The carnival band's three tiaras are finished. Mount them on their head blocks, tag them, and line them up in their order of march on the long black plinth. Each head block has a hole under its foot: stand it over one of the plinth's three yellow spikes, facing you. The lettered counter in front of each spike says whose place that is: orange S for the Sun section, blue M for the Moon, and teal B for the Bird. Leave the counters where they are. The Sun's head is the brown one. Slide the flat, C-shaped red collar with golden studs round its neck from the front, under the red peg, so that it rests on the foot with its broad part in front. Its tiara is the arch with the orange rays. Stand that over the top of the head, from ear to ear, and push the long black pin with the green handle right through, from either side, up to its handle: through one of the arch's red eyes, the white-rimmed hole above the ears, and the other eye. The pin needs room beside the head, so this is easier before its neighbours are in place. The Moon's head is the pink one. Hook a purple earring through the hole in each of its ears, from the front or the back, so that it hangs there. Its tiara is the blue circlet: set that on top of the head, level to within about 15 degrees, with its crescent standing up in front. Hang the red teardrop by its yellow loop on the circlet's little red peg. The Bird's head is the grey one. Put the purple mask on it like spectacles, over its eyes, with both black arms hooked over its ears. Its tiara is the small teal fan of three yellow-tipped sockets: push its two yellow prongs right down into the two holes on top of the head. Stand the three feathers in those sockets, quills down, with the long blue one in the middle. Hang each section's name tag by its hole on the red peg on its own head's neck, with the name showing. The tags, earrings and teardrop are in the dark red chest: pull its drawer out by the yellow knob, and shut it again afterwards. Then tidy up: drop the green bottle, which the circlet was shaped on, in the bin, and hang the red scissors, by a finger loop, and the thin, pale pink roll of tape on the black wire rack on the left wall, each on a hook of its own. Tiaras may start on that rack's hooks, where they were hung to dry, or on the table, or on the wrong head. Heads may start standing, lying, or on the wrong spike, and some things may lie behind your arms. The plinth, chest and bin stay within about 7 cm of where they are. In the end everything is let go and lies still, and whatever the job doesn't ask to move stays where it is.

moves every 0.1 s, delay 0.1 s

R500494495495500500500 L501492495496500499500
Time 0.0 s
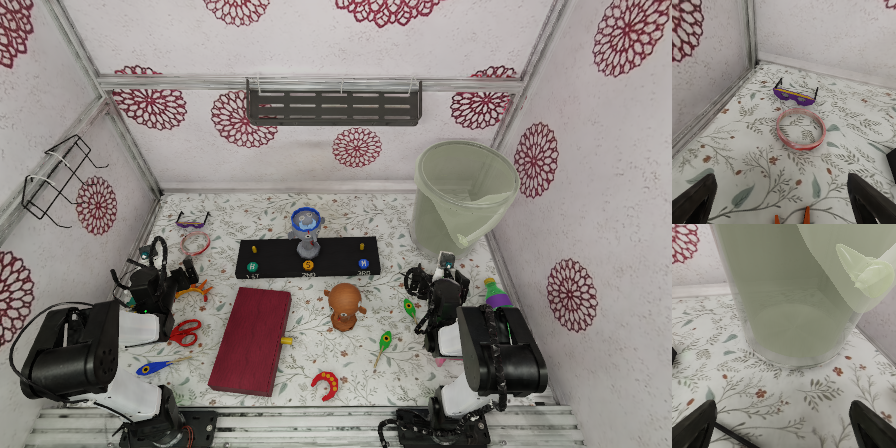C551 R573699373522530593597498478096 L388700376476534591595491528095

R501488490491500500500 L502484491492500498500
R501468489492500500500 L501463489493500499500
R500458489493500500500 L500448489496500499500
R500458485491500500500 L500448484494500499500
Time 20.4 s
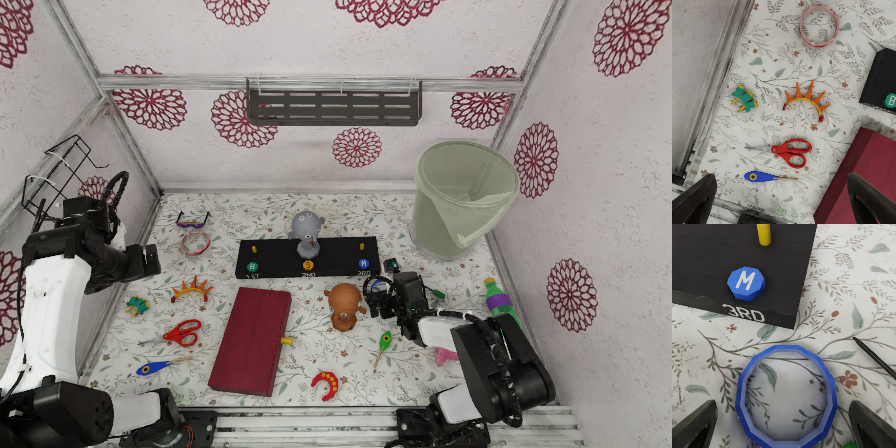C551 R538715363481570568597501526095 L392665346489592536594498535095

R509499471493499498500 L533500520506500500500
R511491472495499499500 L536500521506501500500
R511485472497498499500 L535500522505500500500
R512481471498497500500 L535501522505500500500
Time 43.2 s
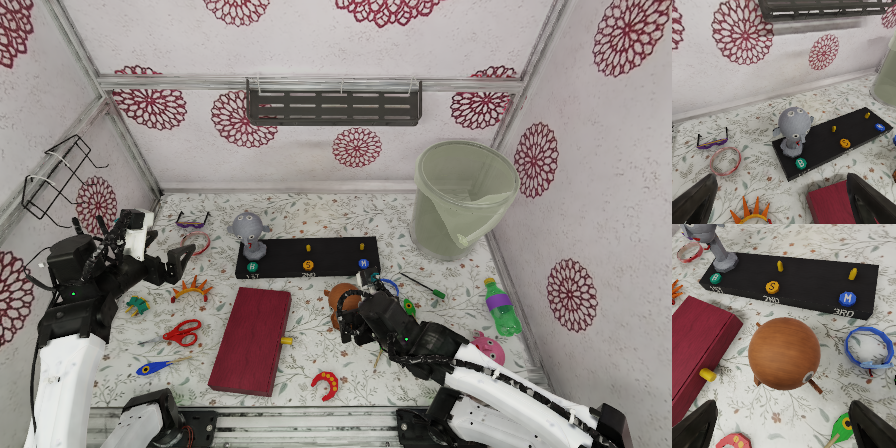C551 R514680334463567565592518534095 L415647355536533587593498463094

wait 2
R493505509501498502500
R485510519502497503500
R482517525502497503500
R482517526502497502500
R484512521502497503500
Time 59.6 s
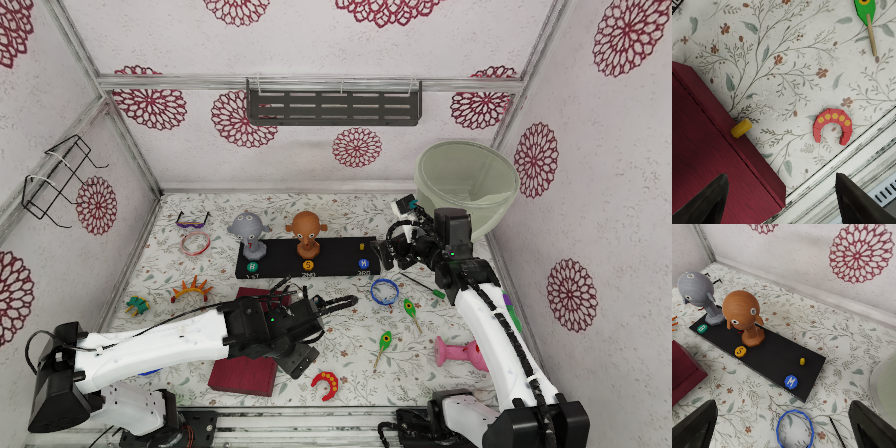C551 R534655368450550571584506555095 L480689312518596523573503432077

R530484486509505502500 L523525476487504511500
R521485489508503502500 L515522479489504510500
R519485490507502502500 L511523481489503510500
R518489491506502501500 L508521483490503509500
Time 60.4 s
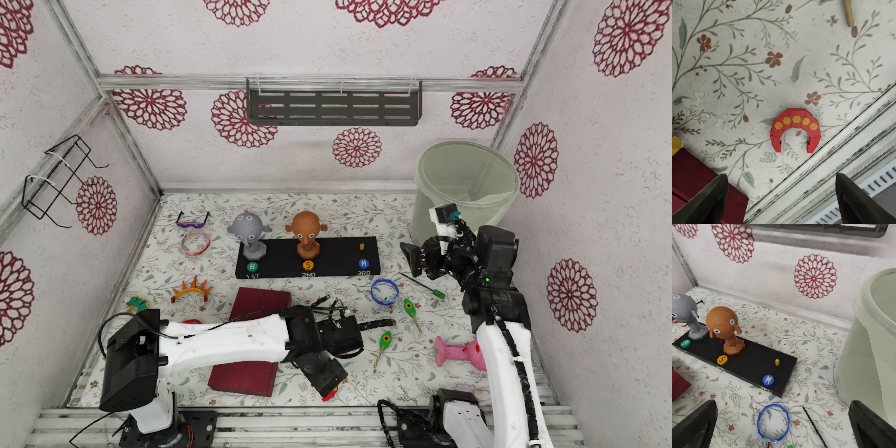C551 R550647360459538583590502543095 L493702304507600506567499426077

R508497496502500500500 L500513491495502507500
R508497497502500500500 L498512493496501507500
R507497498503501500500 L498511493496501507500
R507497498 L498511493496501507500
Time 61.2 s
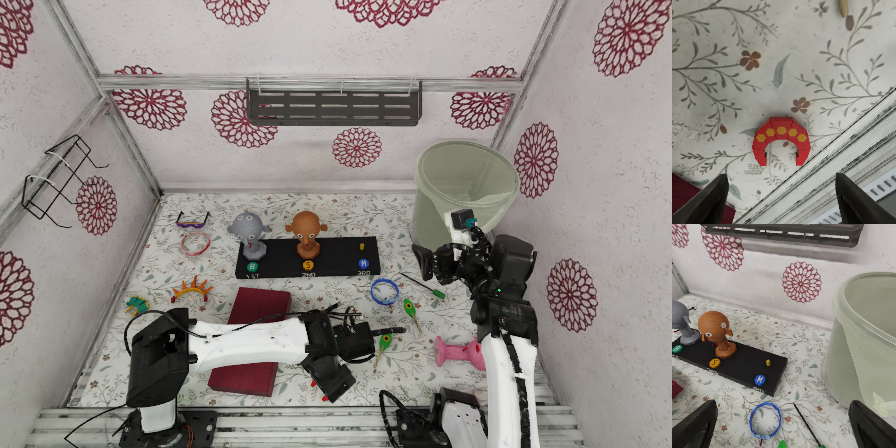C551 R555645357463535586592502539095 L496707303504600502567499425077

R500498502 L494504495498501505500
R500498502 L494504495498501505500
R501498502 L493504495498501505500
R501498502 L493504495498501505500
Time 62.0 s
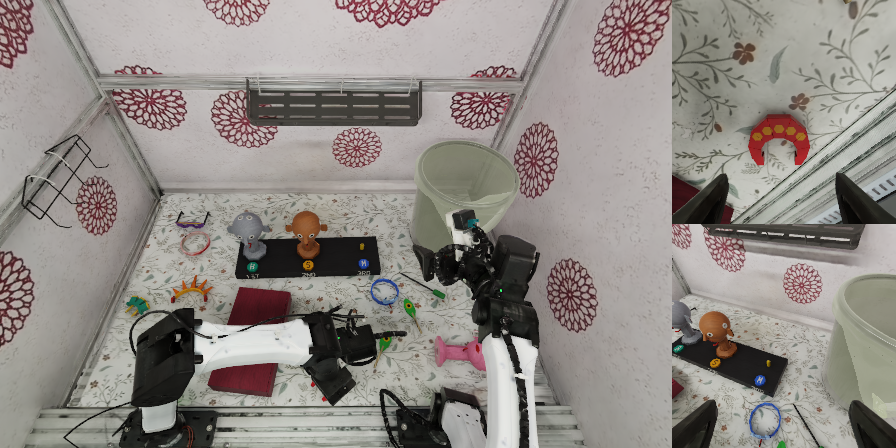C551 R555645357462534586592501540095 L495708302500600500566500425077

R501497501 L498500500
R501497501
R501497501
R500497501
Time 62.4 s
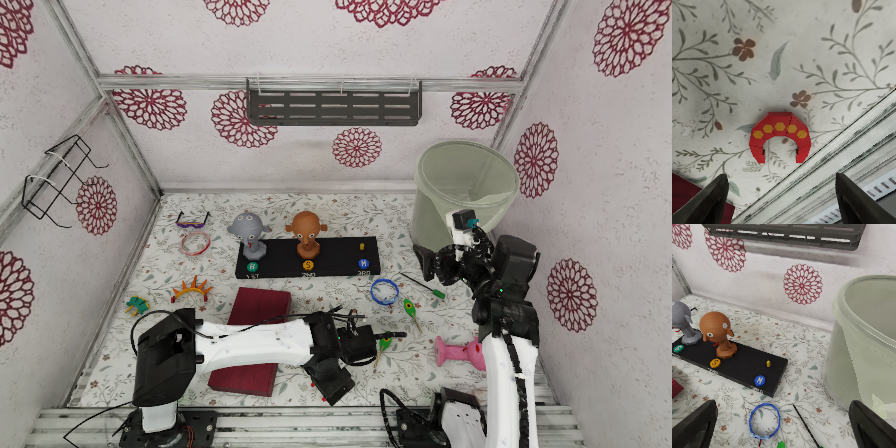C551 R555645357462534586592501540095 L495708301500600500566500424077

R500498501
hold
L501510501
L501518501501499499500
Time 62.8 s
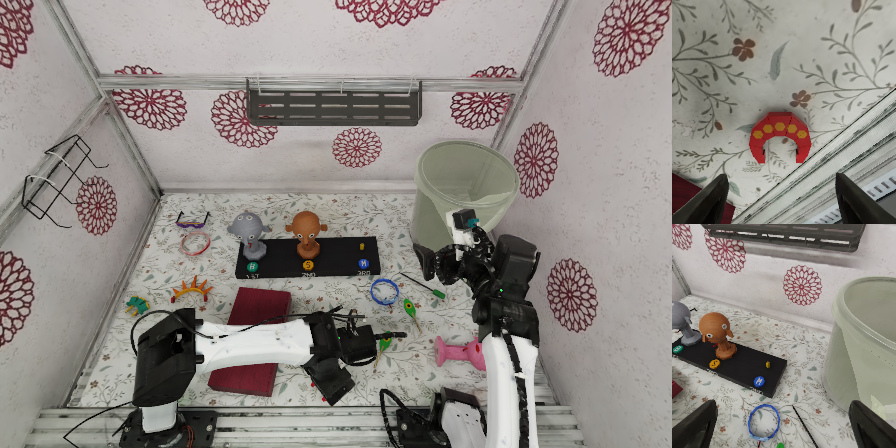C551 R555644357462533586592501540095 L495708301500600500565500424077

L501523502
L501524501
L503522502
L502519502
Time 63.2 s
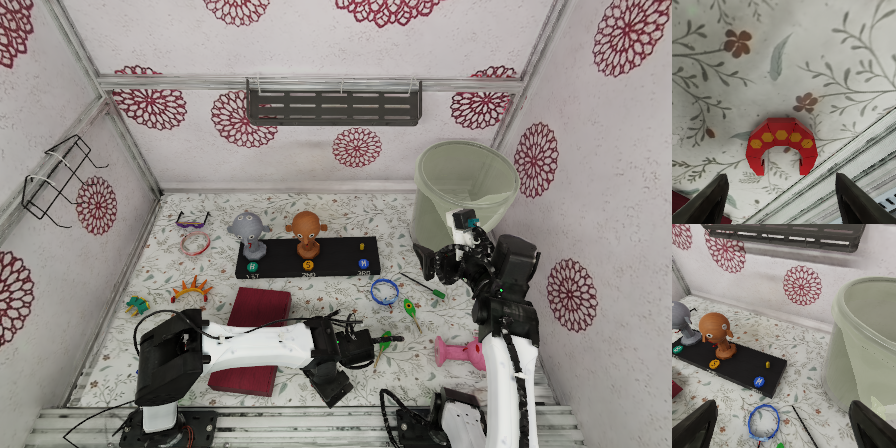C551 R555644357462533586592501540095 L494714301500600500565500424077

L502516502
L500514501
L499514501501499501500
L498514500
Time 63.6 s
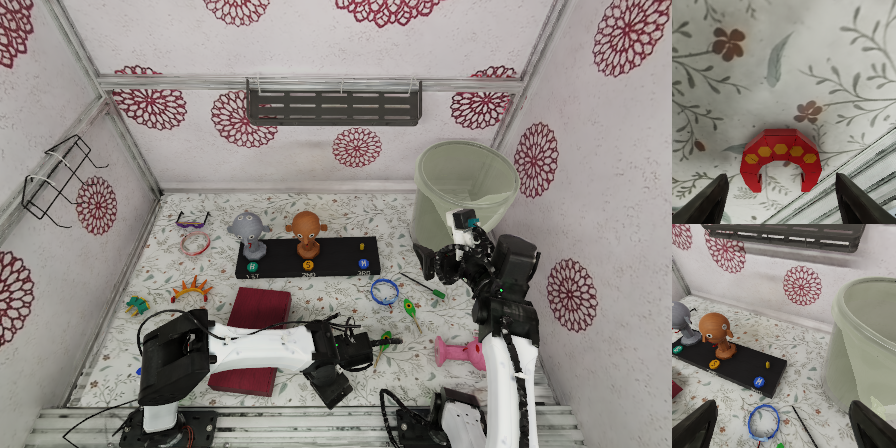C551 R555644357462533586592501540095 L494718301500600500565500424077

L498514500
L498512501
L498509501
L499507502
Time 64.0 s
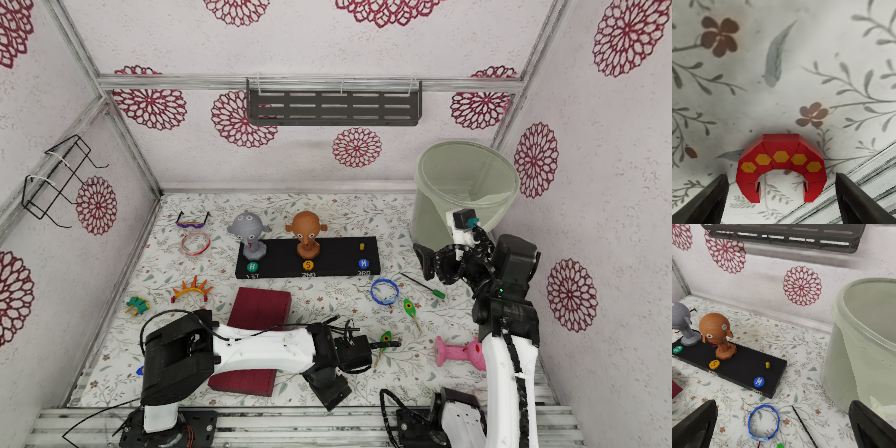C551 R555644357462533586592501540095 L494720301500600500565500424077

L499506501
L498506501
L498506501
L498505501
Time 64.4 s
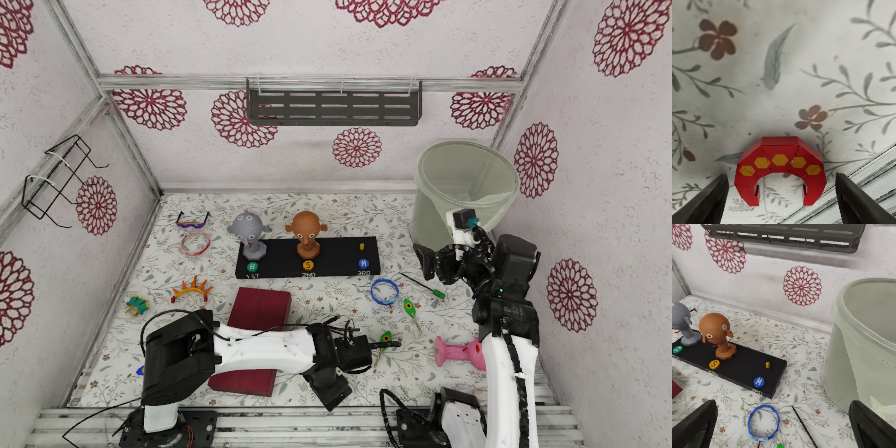C551 R555644357462533586592501540095 L494720301500600500565500424077

L499503501501499502475
L500501502501499501475
L500501501500499501487
L500501501500500501490
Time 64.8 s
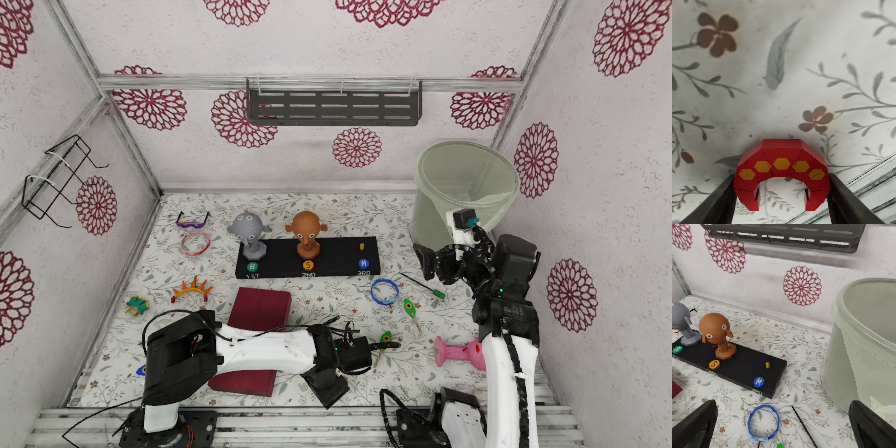C551 R555644357462533586592501540095 L494721301499600500566501425063

L500501501500500501490
L500501501500500501490
hold
hold
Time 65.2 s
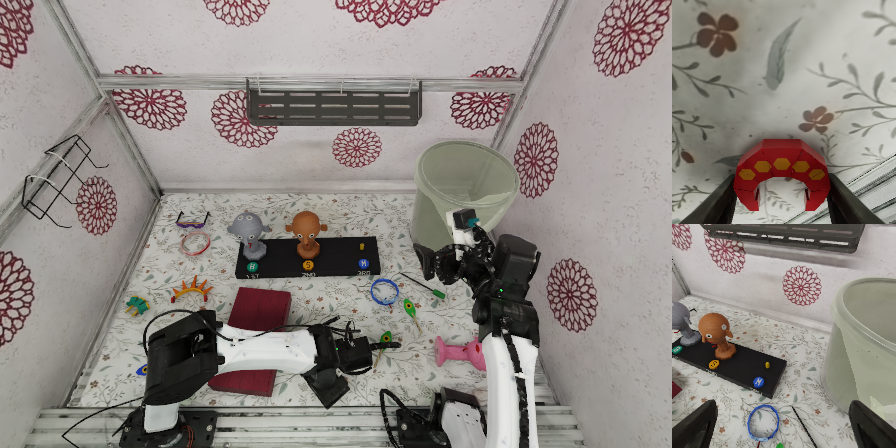C551 R555644357462533586592501540095 L494721301499600500566501425063

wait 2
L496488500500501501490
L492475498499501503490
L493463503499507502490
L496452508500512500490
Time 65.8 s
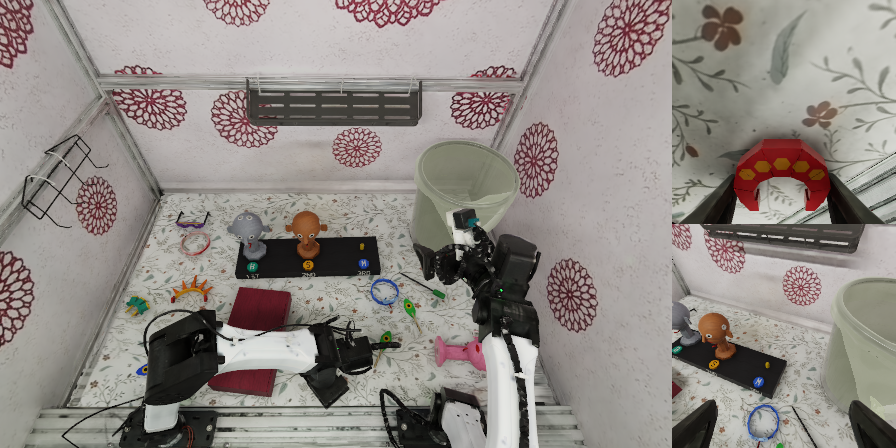C551 R555644357462533586592501540095 L493718301495600500565503424063

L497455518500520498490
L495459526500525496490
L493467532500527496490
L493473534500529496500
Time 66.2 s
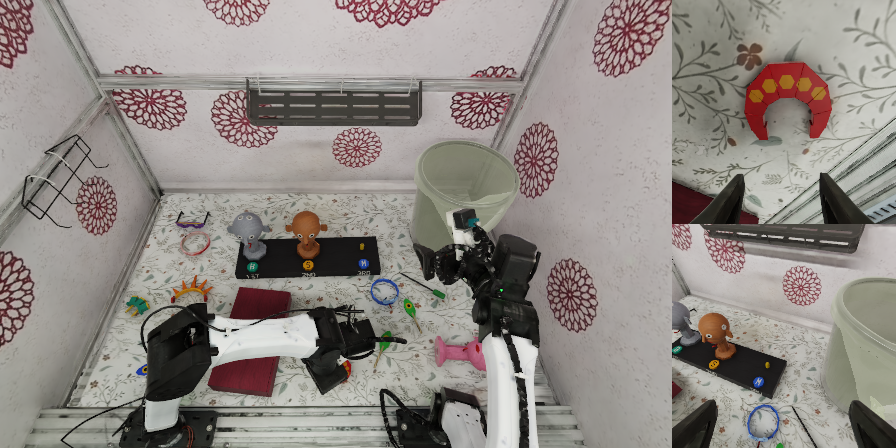C551 R555644357462533586592501540095 L492712309495600500551502414052

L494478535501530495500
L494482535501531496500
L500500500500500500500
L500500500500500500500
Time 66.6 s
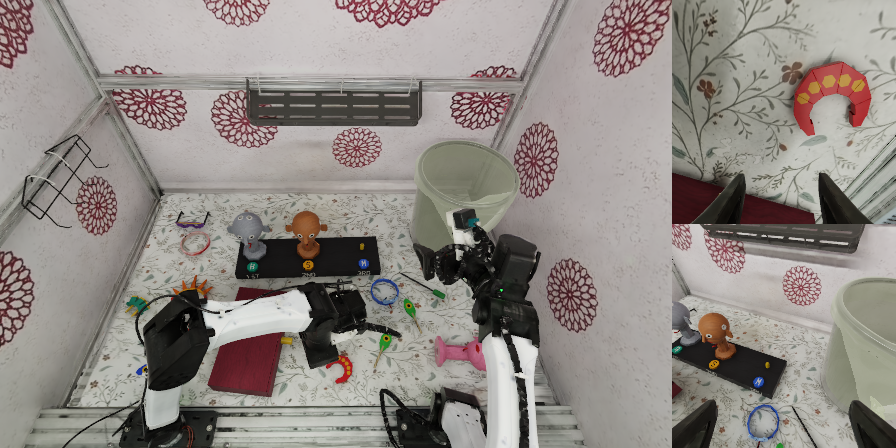C551 R555644357462533586592501540095 L489709320496600501533502406052

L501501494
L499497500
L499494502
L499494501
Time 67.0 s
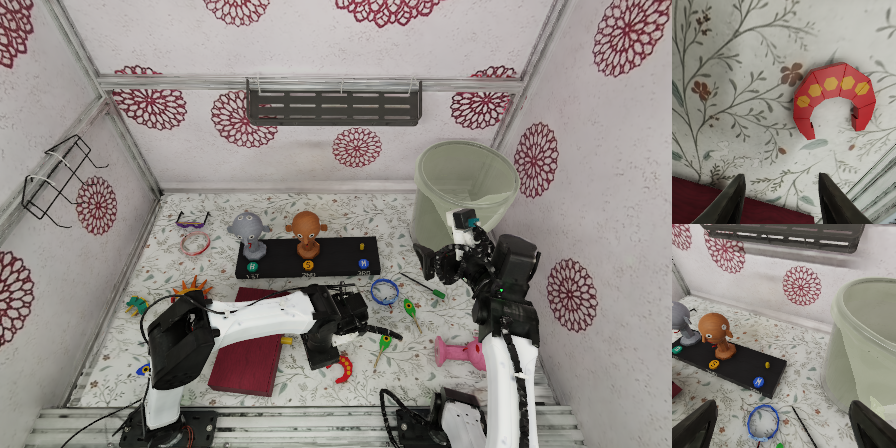C551 R555644357462533586592501540095 L490711318494600501535503406052

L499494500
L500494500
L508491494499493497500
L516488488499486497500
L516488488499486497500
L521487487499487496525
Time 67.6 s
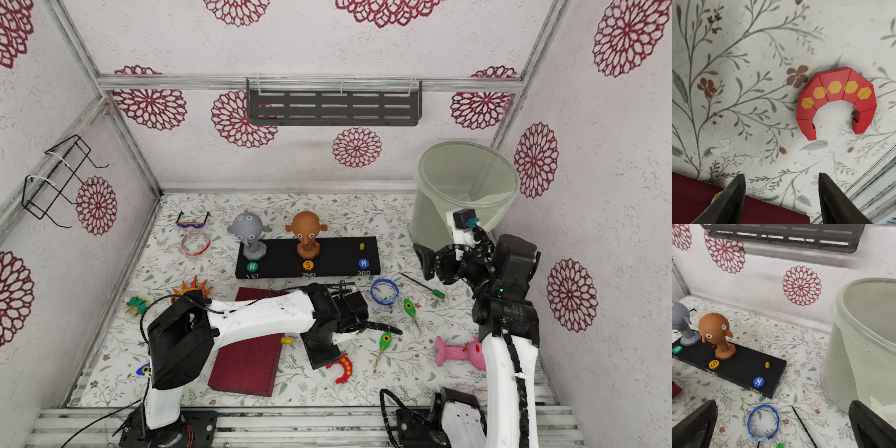C551 R555644357462533586592501540095 L492709317496600501542503409052

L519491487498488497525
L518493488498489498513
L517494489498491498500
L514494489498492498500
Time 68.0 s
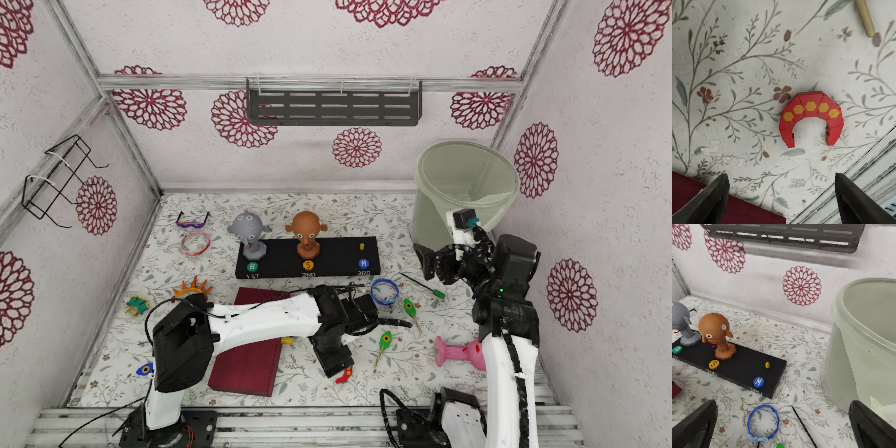C551 R555644357462533586592501540095 L498707315499600501551502414076

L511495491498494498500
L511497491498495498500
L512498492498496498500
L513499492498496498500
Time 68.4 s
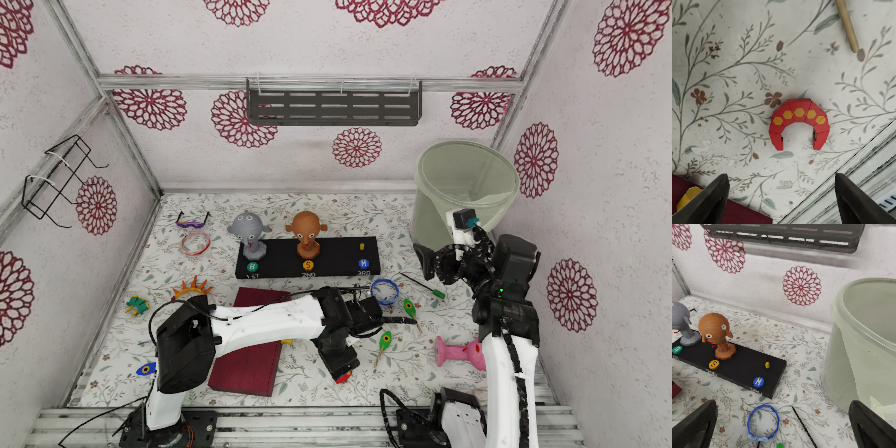C551 R555644357462533586592501540095 L500706314500600501555501416076

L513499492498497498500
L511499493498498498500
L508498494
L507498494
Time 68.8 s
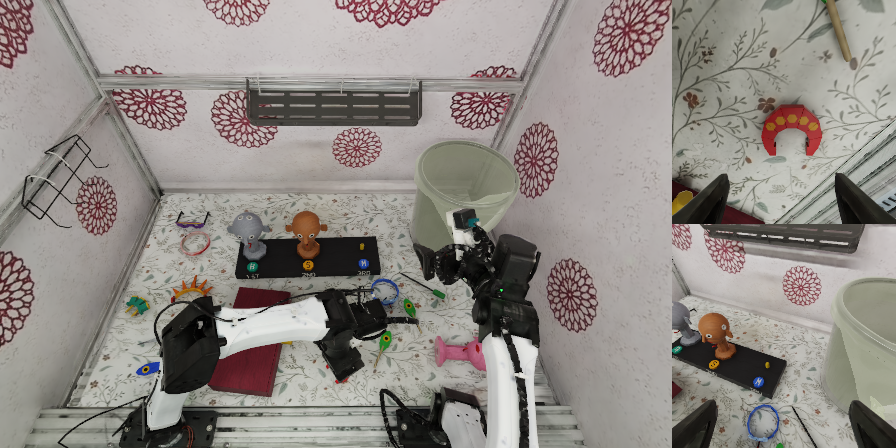C551 R555644357462533586592501540095 L501707313500600501556501417076

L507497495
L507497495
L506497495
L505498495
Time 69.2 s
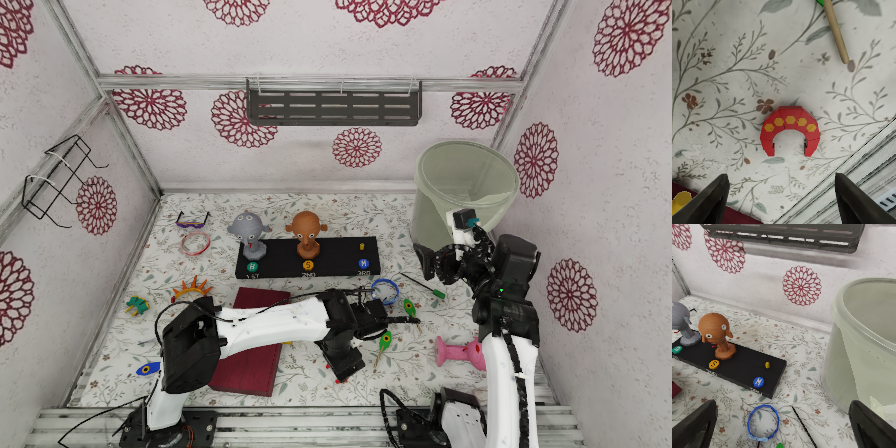C551 R555644357462533586592501540095 L502706312501600501557500418076

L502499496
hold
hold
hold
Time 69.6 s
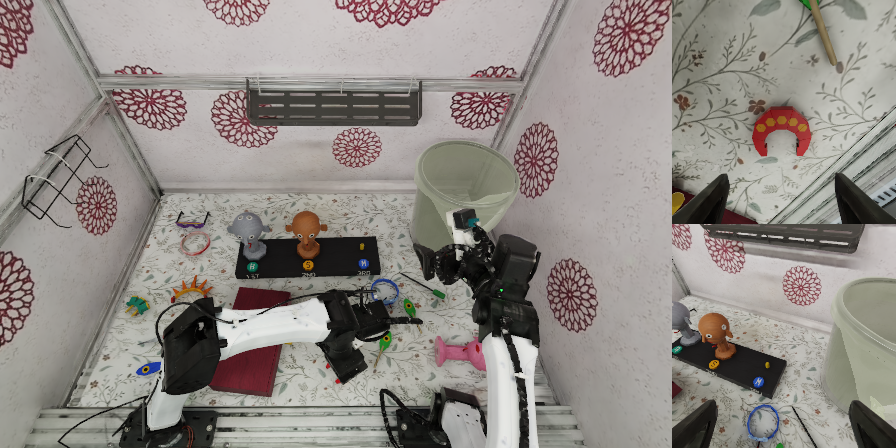C551 R555644357462533586592501540095 L503706311501600499557499418076

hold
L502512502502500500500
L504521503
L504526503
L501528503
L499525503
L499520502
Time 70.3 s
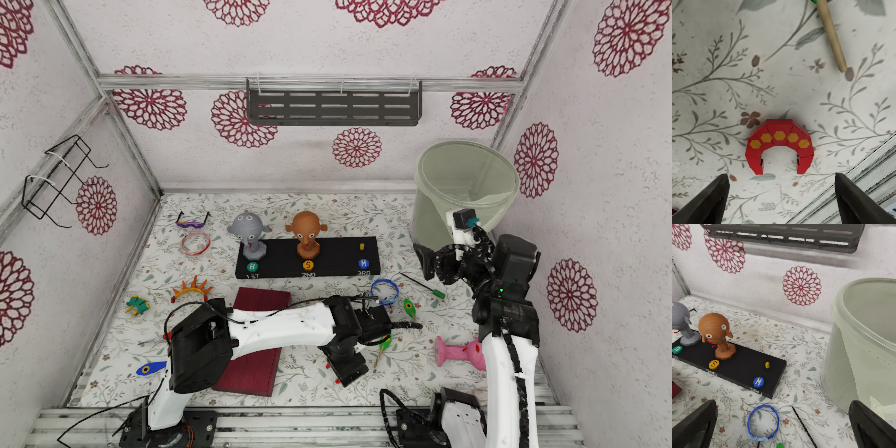C551 R555644357462533586592501540095 L504714311500600499557499418076

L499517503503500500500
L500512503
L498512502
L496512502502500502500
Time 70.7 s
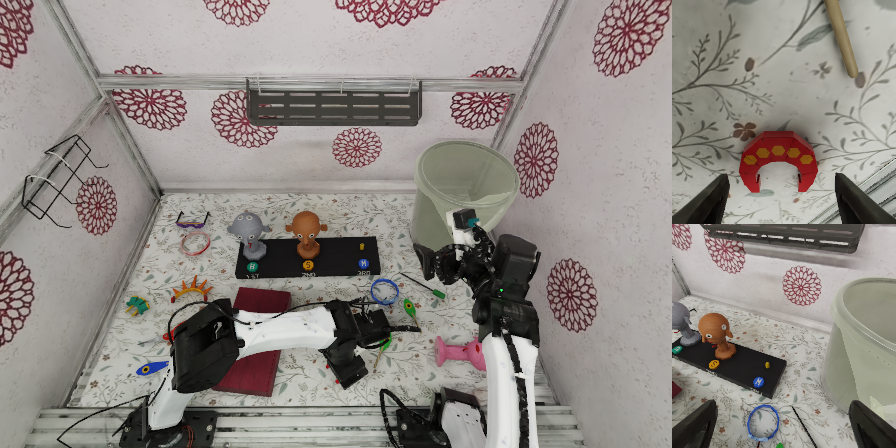C551 R555644357462533586592501540095 L505717311501600500557499418076

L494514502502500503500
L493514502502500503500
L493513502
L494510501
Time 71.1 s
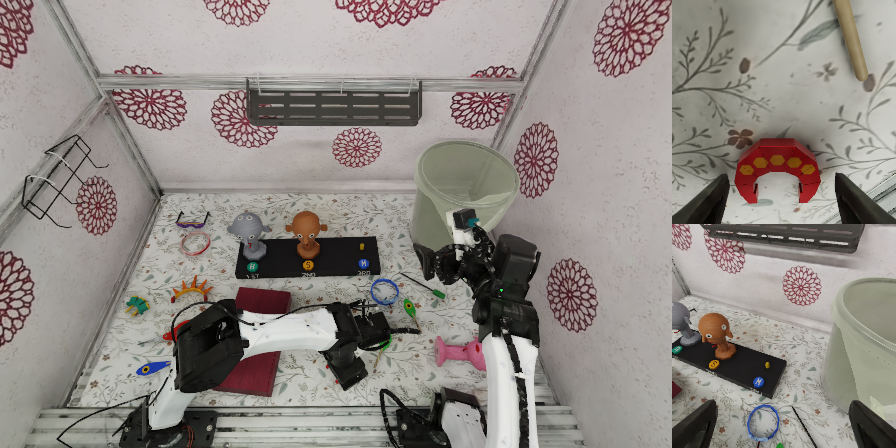C551 R555644357462533586592501540095 L504719311500600499557499418076

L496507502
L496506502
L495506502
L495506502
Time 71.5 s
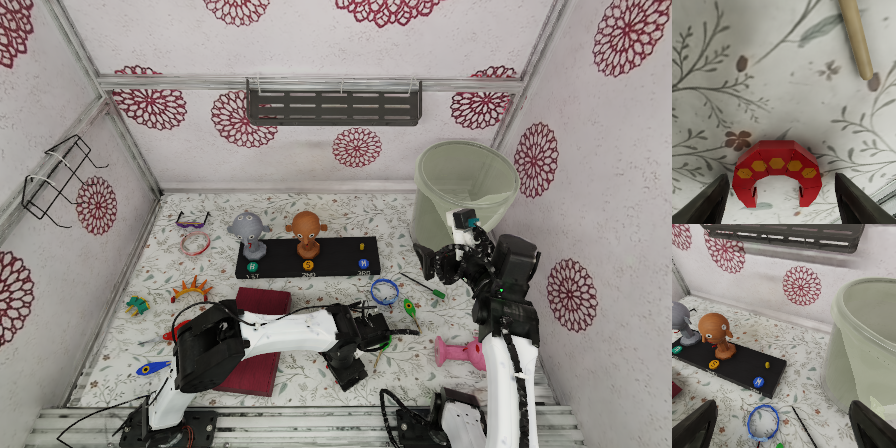C551 R555644357462533586592501540095 L504720311500600499557499418076

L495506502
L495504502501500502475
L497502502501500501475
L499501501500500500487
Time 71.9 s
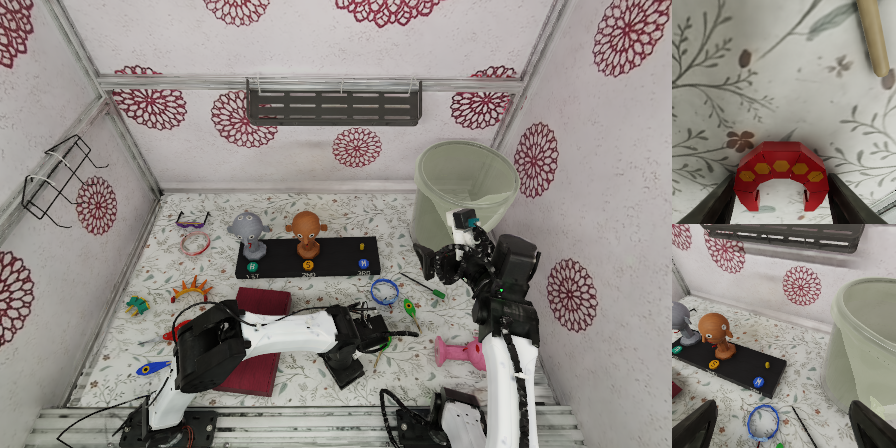C551 R555644357462533586592501540095 L503721311499600500557501418063

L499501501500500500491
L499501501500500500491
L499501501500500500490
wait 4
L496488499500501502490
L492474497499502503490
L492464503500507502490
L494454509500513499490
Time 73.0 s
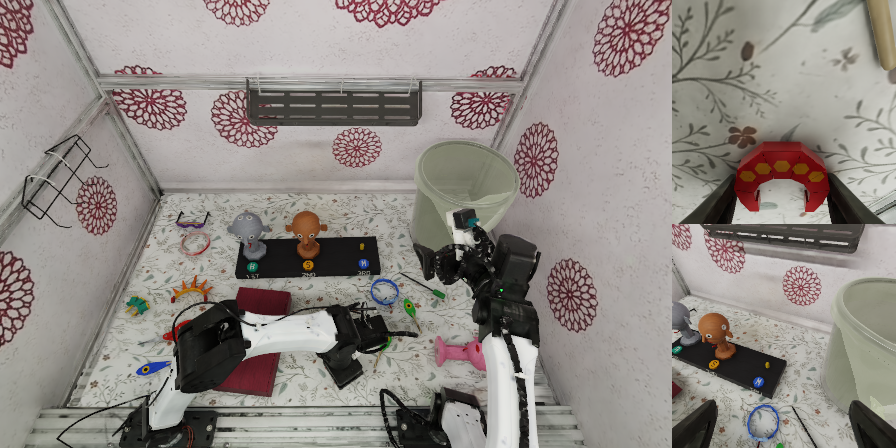C551 R555644357462533586592501540095 L501720311495600500556503417063

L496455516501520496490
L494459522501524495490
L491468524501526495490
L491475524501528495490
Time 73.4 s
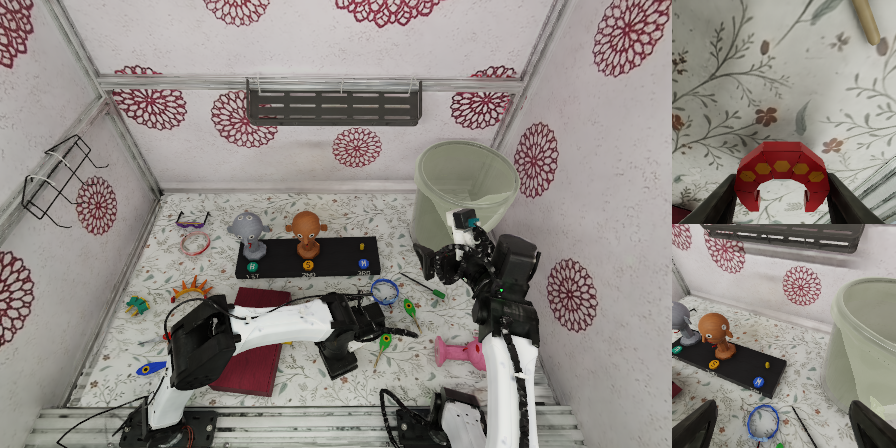C551 R555644357462533586592501540095 L498713317496600500540502408063

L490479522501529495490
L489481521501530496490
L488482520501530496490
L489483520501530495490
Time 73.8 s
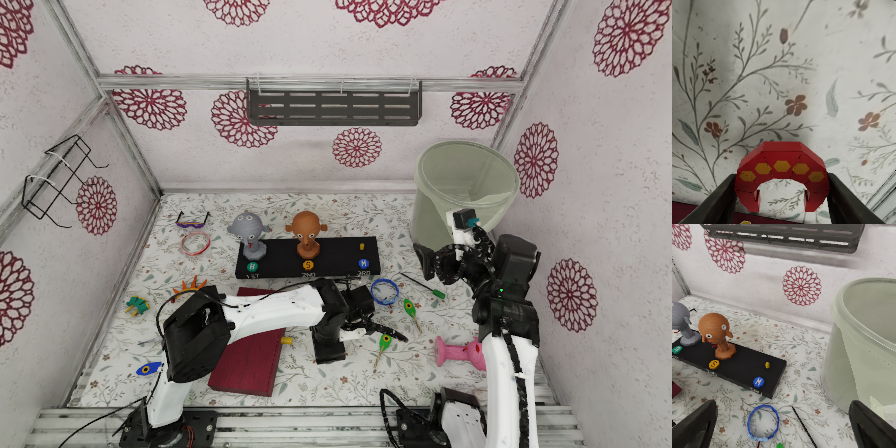C551 R555644357462533586592501540095 L494713324496600500515501401063

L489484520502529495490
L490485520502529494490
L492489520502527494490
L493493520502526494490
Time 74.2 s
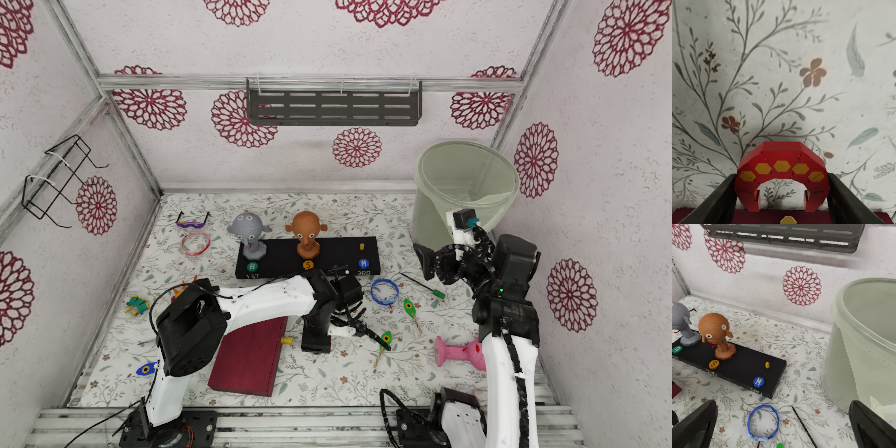C551 R555644357462533586592501540095 L488714330495600500490499400063

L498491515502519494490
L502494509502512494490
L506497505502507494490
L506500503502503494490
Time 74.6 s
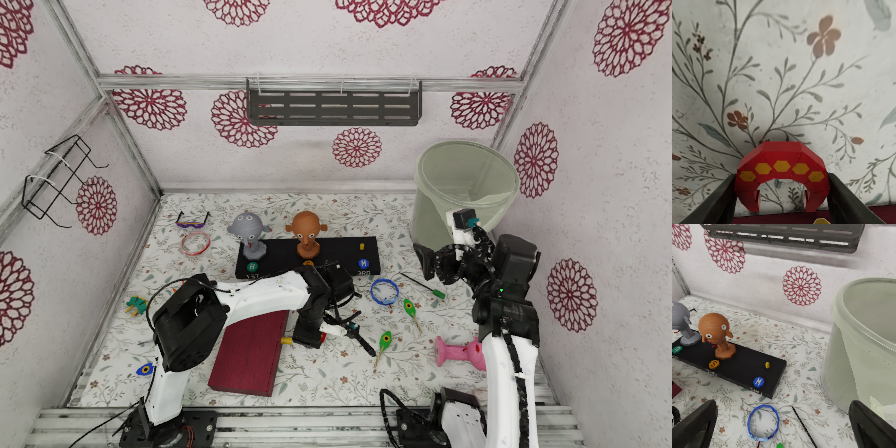C551 R555644357462533586592501540095 L486717333496600501477500403063

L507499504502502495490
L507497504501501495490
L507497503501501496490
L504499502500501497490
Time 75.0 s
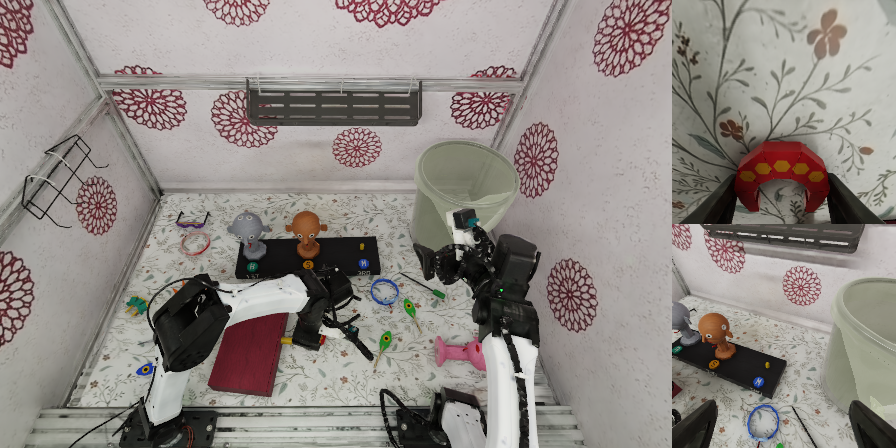C551 R555644357462533586592501540095 L486720333498600502476501403063

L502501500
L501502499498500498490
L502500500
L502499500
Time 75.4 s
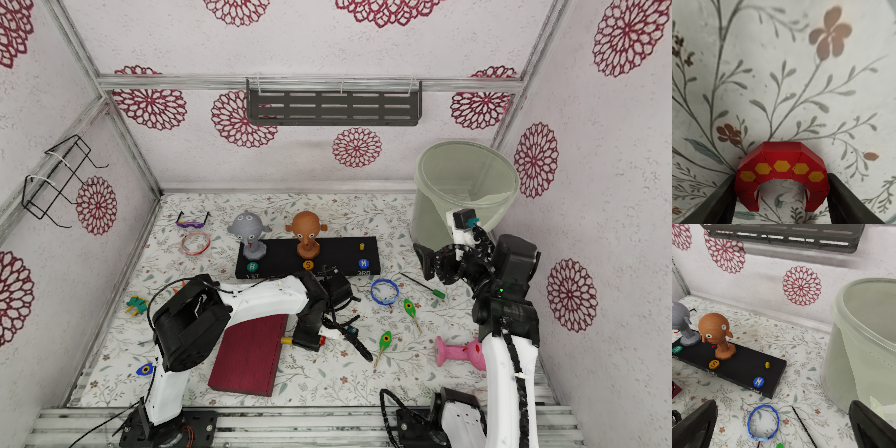C551 R555644357462533586592501540095 L486721333498600502476501403063

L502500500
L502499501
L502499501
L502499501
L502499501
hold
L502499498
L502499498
